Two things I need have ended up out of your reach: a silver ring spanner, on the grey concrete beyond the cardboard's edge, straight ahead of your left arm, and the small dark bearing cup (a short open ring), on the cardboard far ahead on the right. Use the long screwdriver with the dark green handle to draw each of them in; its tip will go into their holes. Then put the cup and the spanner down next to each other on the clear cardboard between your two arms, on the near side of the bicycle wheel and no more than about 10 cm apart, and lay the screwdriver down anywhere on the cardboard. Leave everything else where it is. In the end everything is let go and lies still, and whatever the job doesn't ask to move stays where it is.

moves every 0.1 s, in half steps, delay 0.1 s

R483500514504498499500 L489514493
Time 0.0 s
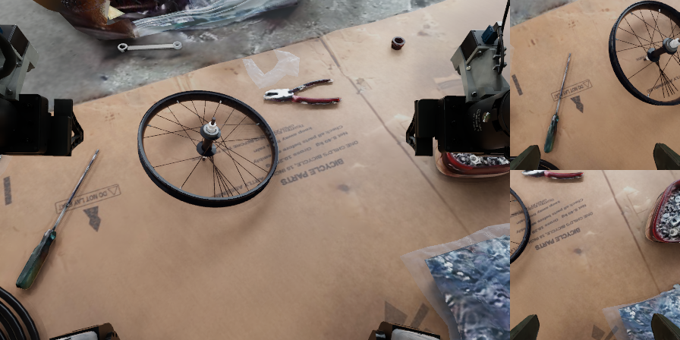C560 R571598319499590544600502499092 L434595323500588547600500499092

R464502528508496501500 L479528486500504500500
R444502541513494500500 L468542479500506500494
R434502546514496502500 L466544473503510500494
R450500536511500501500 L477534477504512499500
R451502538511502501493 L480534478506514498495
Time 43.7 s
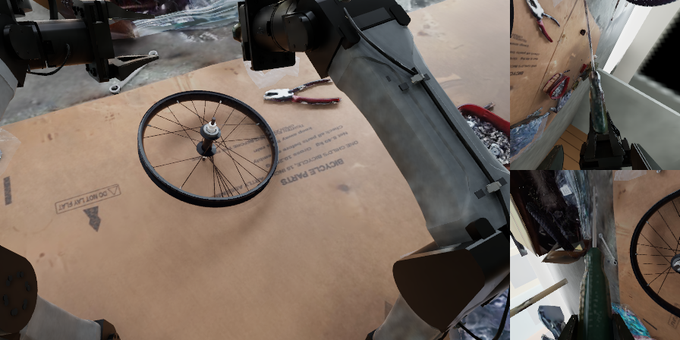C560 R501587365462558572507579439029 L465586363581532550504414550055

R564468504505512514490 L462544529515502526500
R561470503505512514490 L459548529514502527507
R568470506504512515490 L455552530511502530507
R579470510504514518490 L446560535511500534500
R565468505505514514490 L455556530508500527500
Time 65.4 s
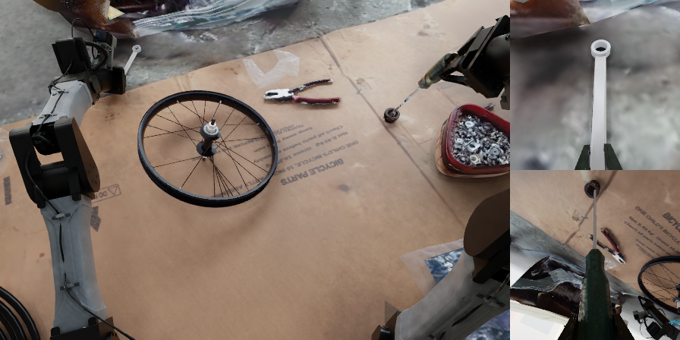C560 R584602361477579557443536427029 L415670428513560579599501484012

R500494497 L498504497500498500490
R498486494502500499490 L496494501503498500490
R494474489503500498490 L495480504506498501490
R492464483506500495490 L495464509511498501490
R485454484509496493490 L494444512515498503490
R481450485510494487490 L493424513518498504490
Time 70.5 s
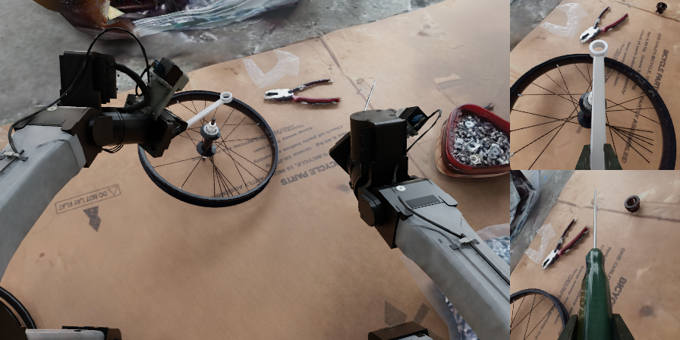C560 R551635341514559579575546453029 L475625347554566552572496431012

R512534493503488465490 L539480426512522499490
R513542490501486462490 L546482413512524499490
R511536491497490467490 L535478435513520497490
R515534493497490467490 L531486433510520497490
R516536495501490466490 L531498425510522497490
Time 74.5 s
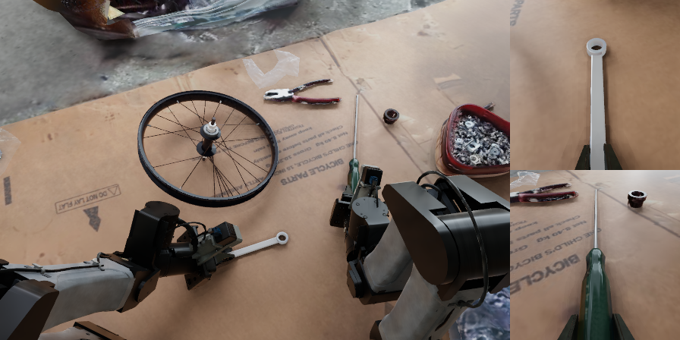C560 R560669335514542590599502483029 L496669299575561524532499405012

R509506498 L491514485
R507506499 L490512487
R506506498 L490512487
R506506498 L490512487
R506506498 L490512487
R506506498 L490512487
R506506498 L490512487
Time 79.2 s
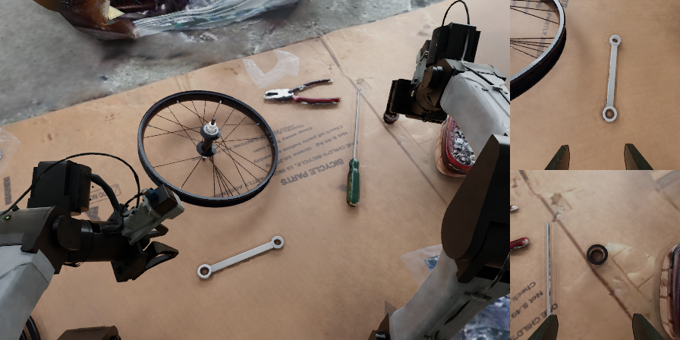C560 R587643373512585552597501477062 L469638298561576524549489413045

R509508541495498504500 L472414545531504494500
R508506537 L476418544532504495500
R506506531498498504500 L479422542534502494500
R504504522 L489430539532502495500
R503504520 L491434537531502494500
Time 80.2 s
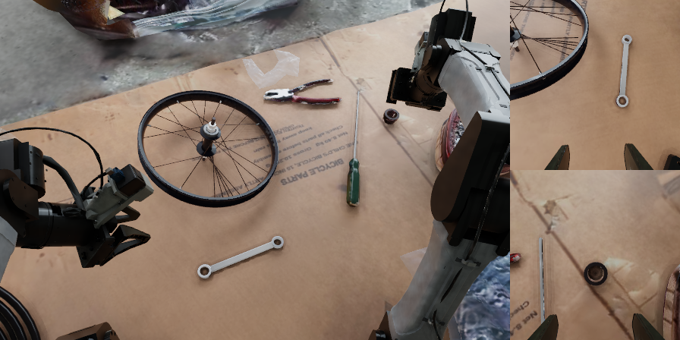C560 R590646380510587547597501477062 L460631300559577526550490414045

R502504516 L494440535529500495500
R501502512 L499444534526502495500
R500502510 L500446533526500495500
R500500510 L500446533526500495500
R501502507 L500446533528500494500
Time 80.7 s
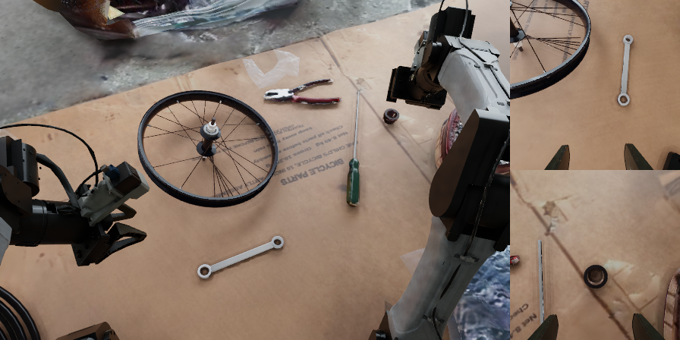C560 R590646381510588547597501477062 L460630300559577526550490414045

R499502508 L500446533528500494500
R501502507 L500446533526500495500
R501502507 L500446533526500495500
R501502507 L500446533526500495500
R501502507 L502446532526500495500
R501502507 L502446532526500495500
R501502507 L502446532526500495500
R501502507 L502446532526500495500
R499502506 L502446532526500495500
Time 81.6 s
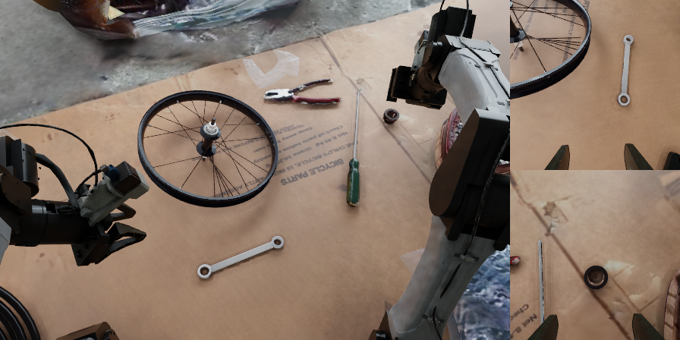C560 R590646381510588547597501478062 L459629301559576527550492414045

R499502506 L502454526522500493500
R499502506 L504468518516500495500
R499502506 L503482510512502496500
R499502506 L502486509509502498500
R499502506 L499488508509502498500
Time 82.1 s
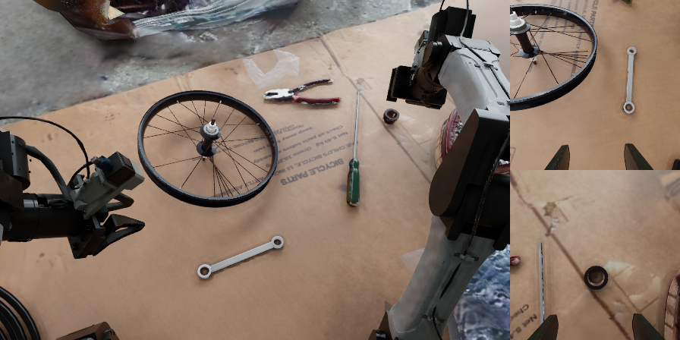C560 R590646381510588547597501478062 L460625303561573532550496414045

R499502506 L499488508507500499500
L499490508507500499500
L501490507507500499500
L501490507507500499500
L501490507507500499500
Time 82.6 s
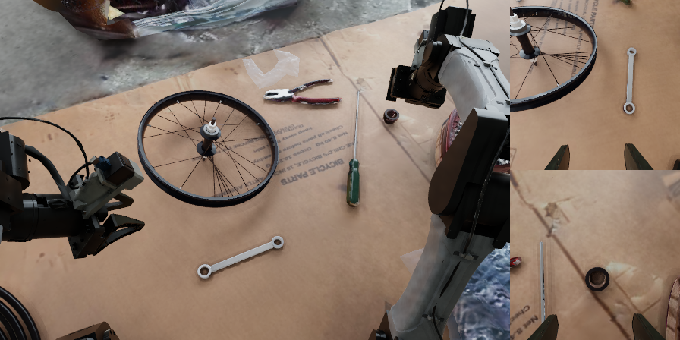C560 R590647382509588547598502478062 L460625303561573532550496414045

L501490507507500499500
L501490507507500499500
L499492506
L501494504
L500496503
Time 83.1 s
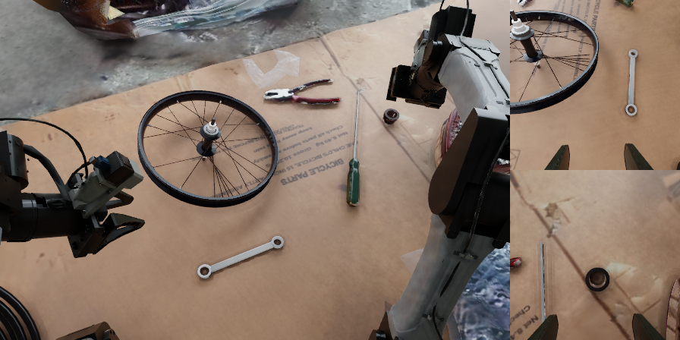C560 R590647382508588547598502478062 L460624304561572534550498414045

L500496503
L500498503
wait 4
R502510503
R502520506
R505536509
R504546512
R505562509
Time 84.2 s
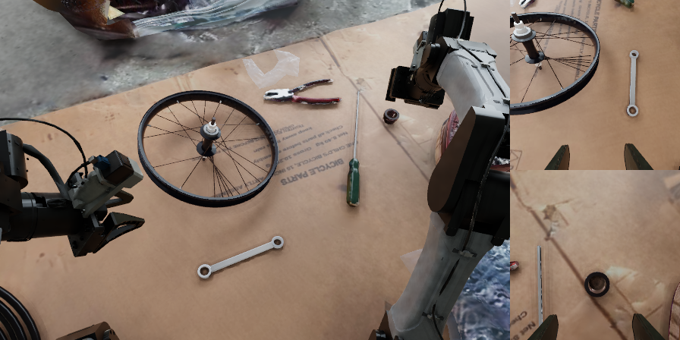C560 R591649385509587549598502478062 L460623304561572534550499413045

R502576506
R500584500493502501500
R499582496491502502500
R498562491491500502500
R498552491494500502500
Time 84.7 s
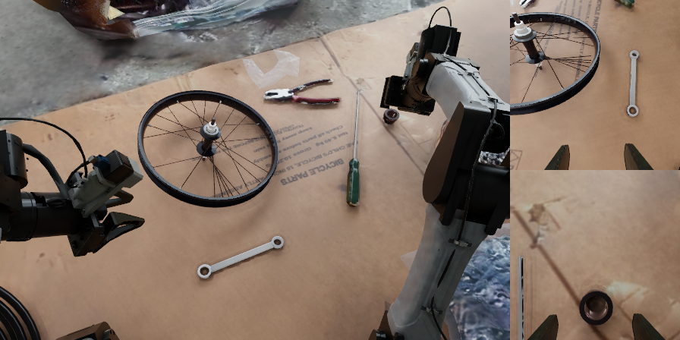C560 R592661387509587548598502478062 L460623304561572534550499414045

R498546494
R498548491
R497550487493500501500
R496548485493500501500
R496542488
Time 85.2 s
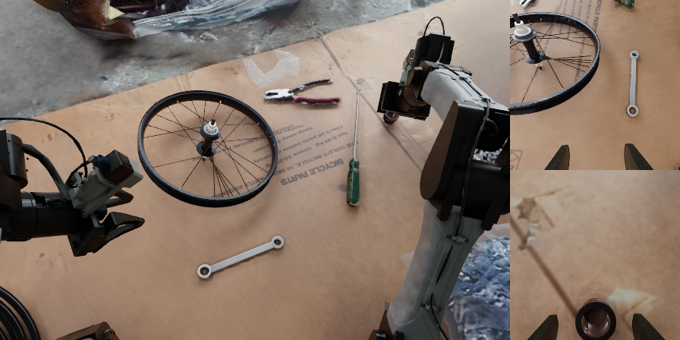C560 R592665389509587549598502478062 L460623304561572534550499414045

R496536488
R496538488
R496538488
R496536485
R495532484494502502500
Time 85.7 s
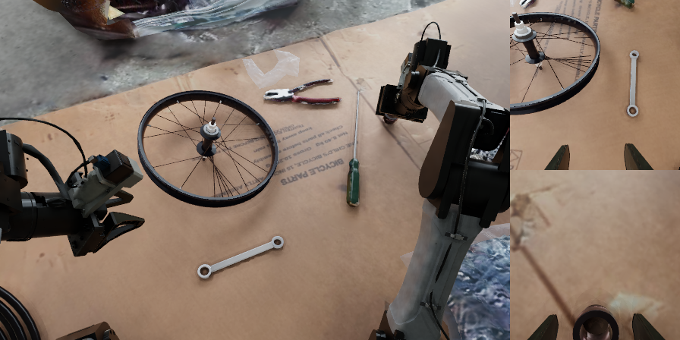C560 R592668389509587549598502478062 L460623304561572534550499414045

R495528484
R496524485
R496524485
R496524485
R496524485
R496524485
R496524485
R496524485
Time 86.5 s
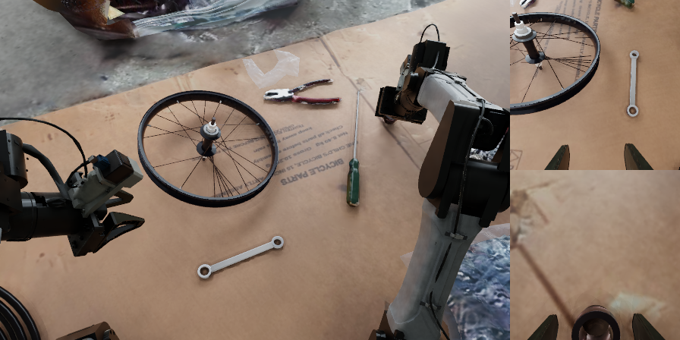C560 R592669389509587548598502478062 L460623304561572534550499414045

R496518488
R498510494
R499504498
hold
hold
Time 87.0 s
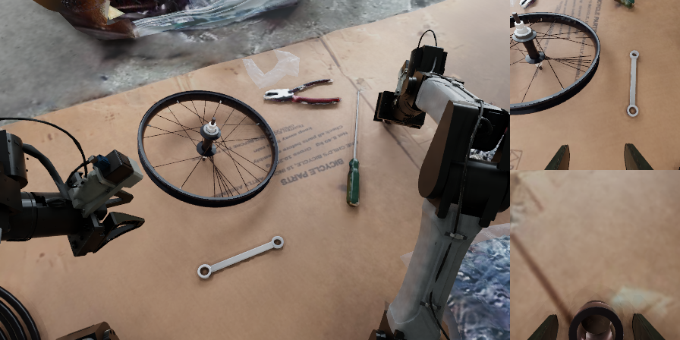C560 R592671387509588547597502478062 L460623304561572534550499414045

R498502501500500500460
R500502500500500500460
R500502500500500500460
R499500498500500500464
R500500500500500500464
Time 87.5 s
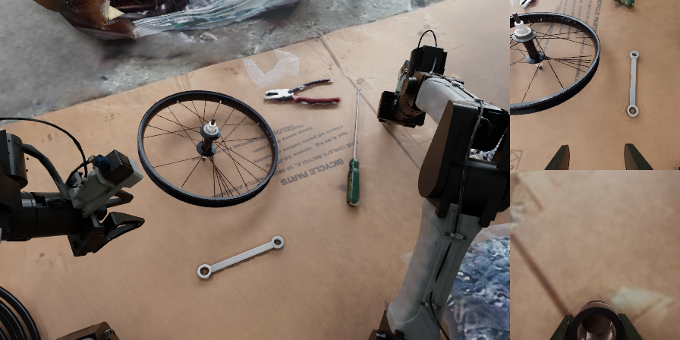C560 R592671387509588547597502478037 L460623304561572534550499414045

R499502498500500500464
R498488497
R498476494
R494452482
R491428472
R483404455502496499490
R476382450509492498490
R467378447513486497490
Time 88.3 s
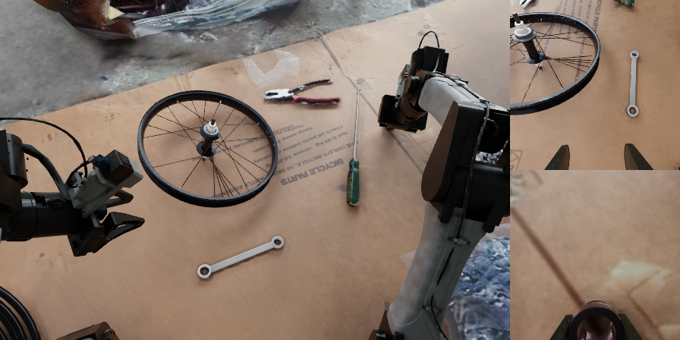C560 R590667379507591541597502478037 L460623304561572534550499414045

R458388446515480496490
R458412449512478496490
R451436447510472497490
R440448445509466498490
R433450443510462500490
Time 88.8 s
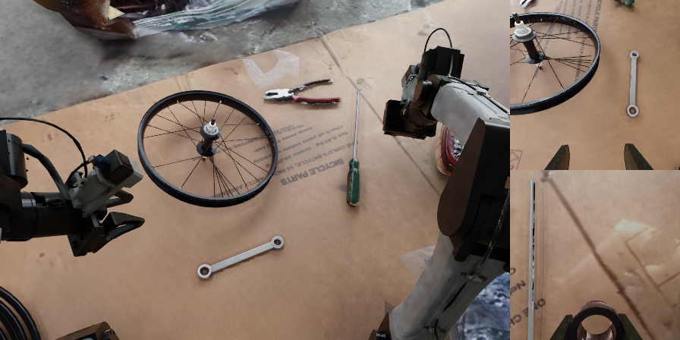C560 R584658365503590542599503488037 L460623304561572534550499414045

R430448446512458499490
R430450446514458499490
R427454445514458499490
R445458465513466497490
R445462465512466499490
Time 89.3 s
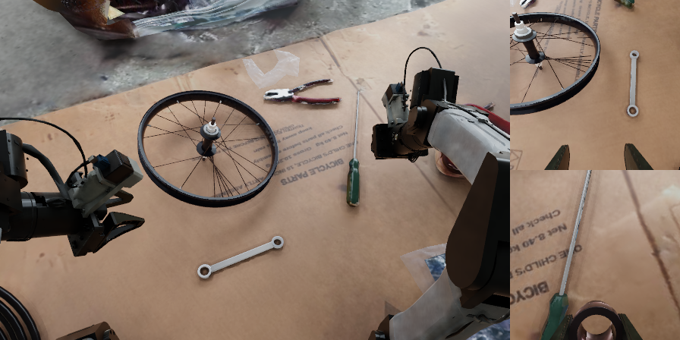C560 R573656352493590543600504509037 L460623304561572535550499414045

R441464457512466499490
R430466443513462500490
R446462463513468500490
R446464463513468500490
R443470453511466501490
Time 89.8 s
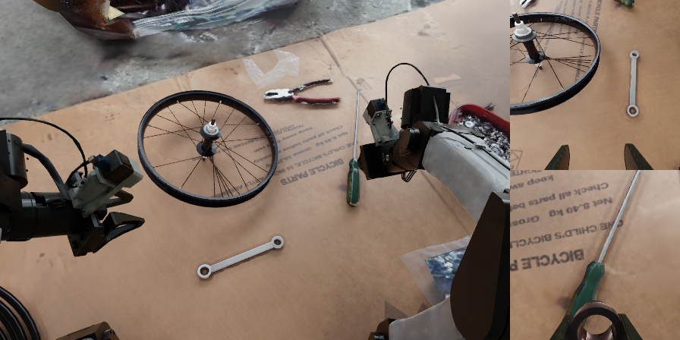C560 R565655343485590542597504525037 L460623304561572535550499414045

R431472437510460500490
R447470458511468501490
R447472458511468501490
R442476449508466501490
R431476434508462501490
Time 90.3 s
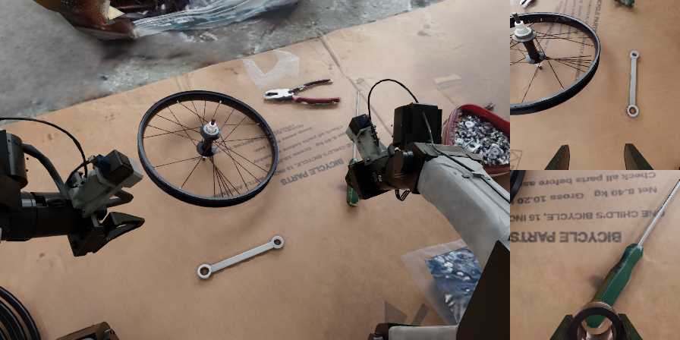C560 R556655331478589539591504542037 L460623304561572535550499414045

R448474457510470503490
R448478457510470503490
R444482447508466501490
R432482432507462502490
R449478454510470503490
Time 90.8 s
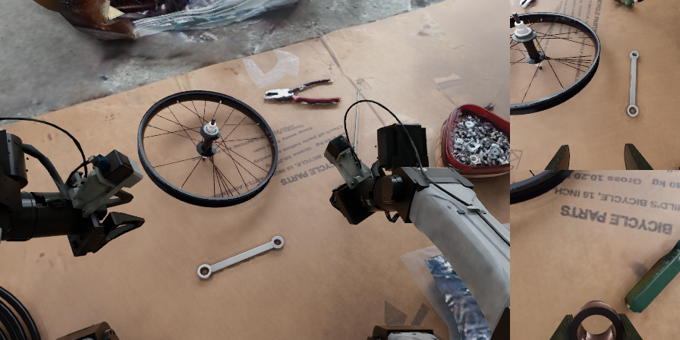C560 R546655320471589534581504558037 L460623304561572535550499414045

R452480454508470504490
R446486443507468502490
R436486431507464502490
R452484454508474504490
R453488456506476505490
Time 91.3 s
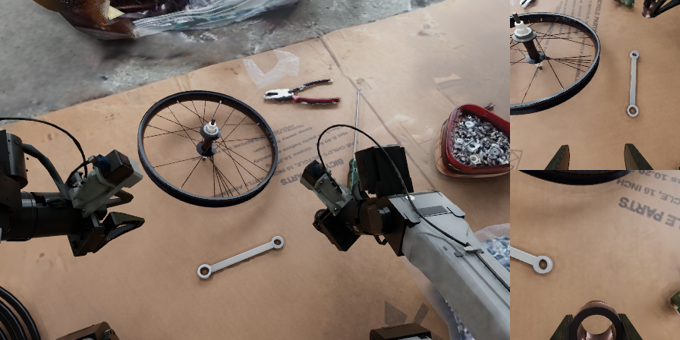C560 R537654310464589530569504572037 L460623304561572535550499414045

R444496447505476504490
R438498439505474504490
R436500444504482502490
R438506449504488502490
R445506459504494502490
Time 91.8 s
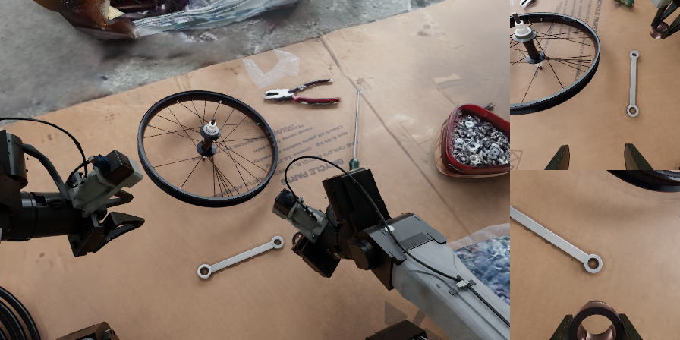C560 R524657299459588523555504584037 L460623304561572535550499414045

R446514463
R441518467504506502490
R452518471501508502490
R463524475500512500490
R468524482502512499490
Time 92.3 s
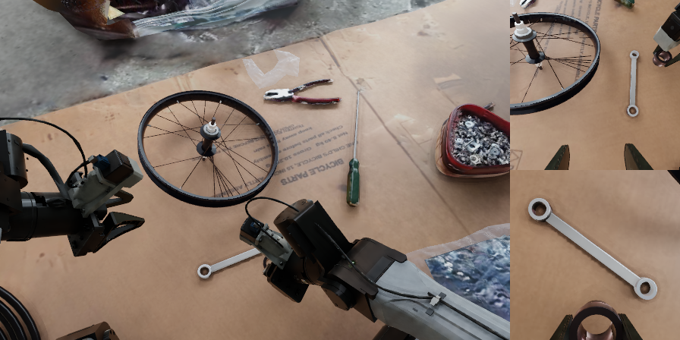C560 R512661291457588522552503586037 L460623304561572535550499414045

R472524484502510499490
R484516489502508499490
R489512493503508500490
R488510494504506502490
R488512494
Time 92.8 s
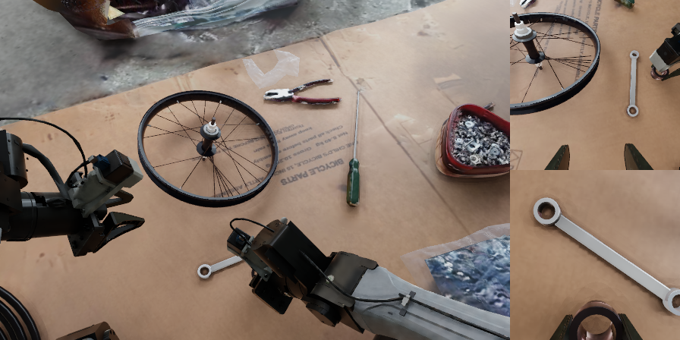C560 R508666288459588523554503584037 L460623304561572535550499414045

R491512495
R492506496
R493506498
R494506499
R497510500
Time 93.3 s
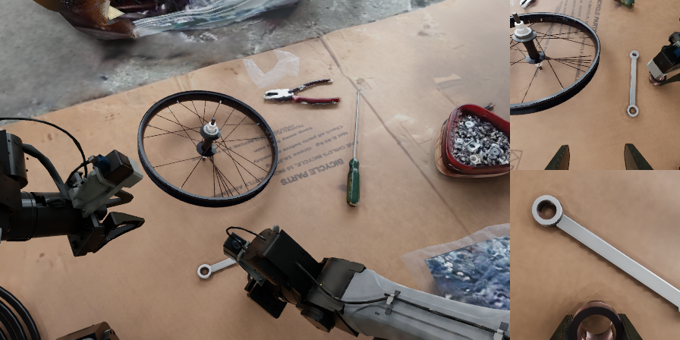C560 R506670287459588524555503583037 L460623304561572535550499414045

R499506498
hold
R497496500
R497496500
R499496498
R499496498
R499496498
R499496498
R499496498
R499496498
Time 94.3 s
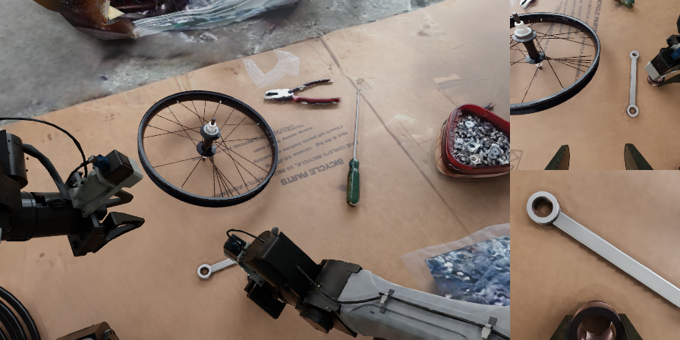C560 R506671287459588525556502583037 L460623304561572535550499414046

R499496498
R499496498
R497496500
R497496500
R498496501
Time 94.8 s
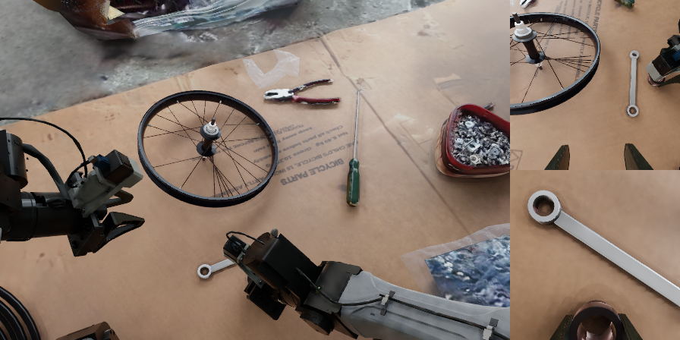C560 R507671287459588525555502583037 L460623304561572535550499414046

R498496501498500501520
R498496501498500501520
R498496501500498503517
R498496501
R498496501
R497494502
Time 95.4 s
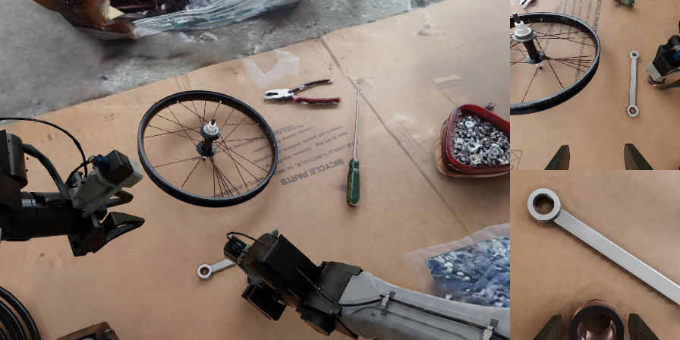C560 R507671287460588525555502583055 L460623304561572535550499414046

R498484504
R498474504
R500456503
R493438508
R487414515506498508500
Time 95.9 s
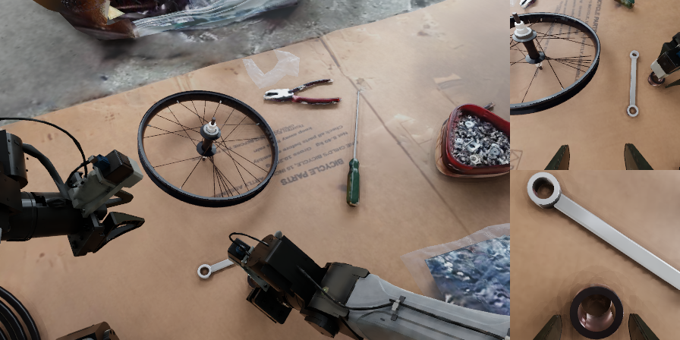C560 R510668285462590523555502583055 L460623304561572535550499414046

R490400520506500508500
R506394524505504509500
R518390526506506511500
R535394531507512509500
R543396535507516509500
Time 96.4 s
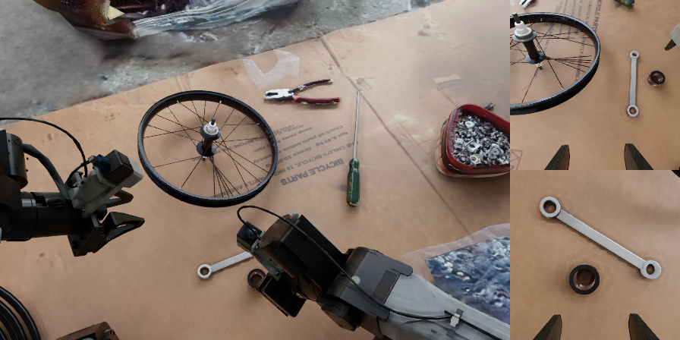C560 R516652287464590525560502580055 L460623304561572535550499414046

R558404541507524509500
R566408545506526508500
R566416542508526507500
R559420540508522507500
R549432533508516507500
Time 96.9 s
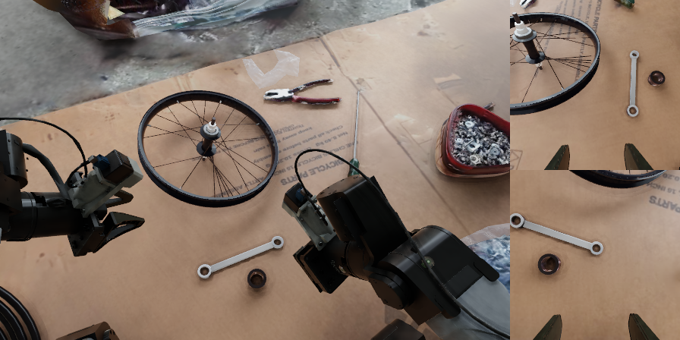C560 R532637294470589534578502563055 L460623304561572535550499414046

R538440529506512505500
R519456518506504505500
R503466513505498504500
R495476506502494503500
R495478506502496503500
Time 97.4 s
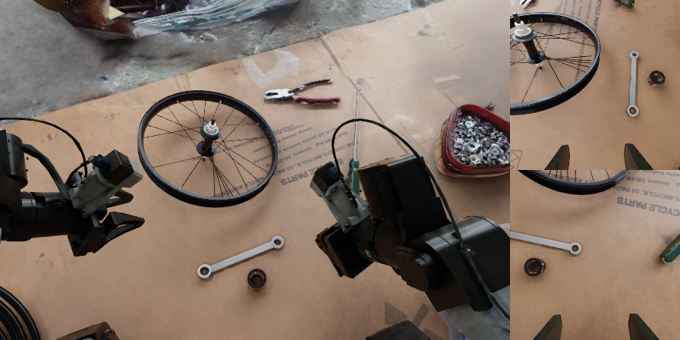C560 R537632297472589537582502558056 L460623304561572535550499414046

R495480506
R496480508
R496480508
R496480508
R496480508
R496480508
R496486505
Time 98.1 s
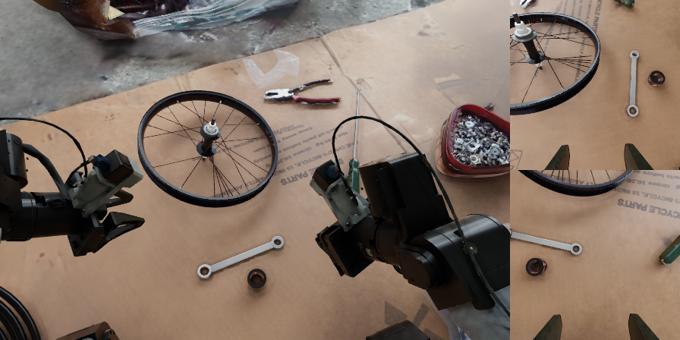C560 R537631297471588537581502558056 L460623304561572535550499414046

R497492502
hold
hold
hold
hold
hold
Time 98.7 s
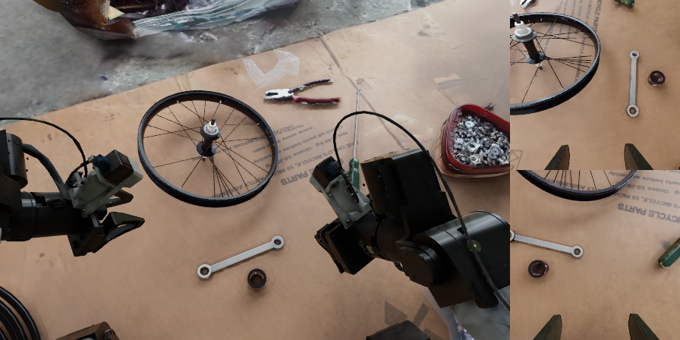C560 R536630298470588537581503559056 L460623304561572535550499414046

hold
hold
hold
hold
hold
